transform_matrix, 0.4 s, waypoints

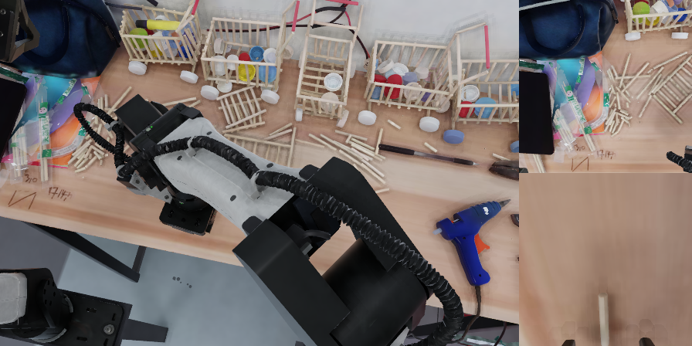R 194 51 22, -1 -1 -100, 99 -11 -1, 35. L 274 279 293, 44 1 -90, 0 -100 -1, 94. Camera 20 -75 683, 36 7 -93, 20 -98 0
right matrix: 0.107 0.994 -0.007 0.194 0.994 -0.107 -0.013 0.051 -0.014 -0.006 -1.000 0.022; gripper: 0.035
left matrix: 0.897 0.003 0.441 0.274 0.000 -1.000 0.007 0.279 0.441 -0.007 -0.897 0.293; gripper: 0.094

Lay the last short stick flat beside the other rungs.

right matrix: 0.094 0.996 -0.001 0.193 0.996 -0.094 -0.008 0.056 -0.008 0.000 -1.000 0.012; gripper: 0.036
left matrix: 0.897 0.003 0.442 0.274 0.000 -1.000 0.007 0.279 0.442 -0.006 -0.897 0.293
